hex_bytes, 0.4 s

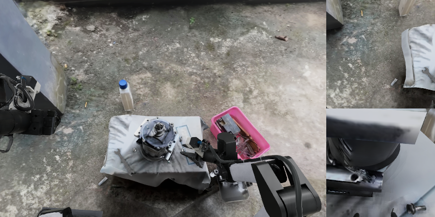R 106 817 258, -85 41 34, 36 -2 93, 27. L -344 536 257, 2 87 49, 100 2 -7, 92. Camera 1085, 2 87 49, 100 -2 0

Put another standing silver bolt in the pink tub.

7E97FC81880E7FF80BB1D800800800800800800000
